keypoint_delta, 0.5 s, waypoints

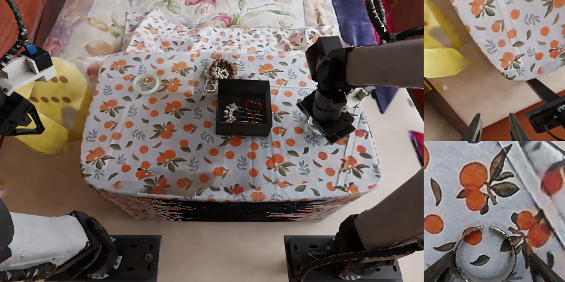R 271 549 331, 26 96 12, 48 -2 -88, 82. L -327 403 245, 9 99 13, 86 -1 -51, 32. Camera 565, 0 88 47, 100 0 0

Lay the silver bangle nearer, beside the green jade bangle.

R498502506511501476489500521 L500500500496501502504501498
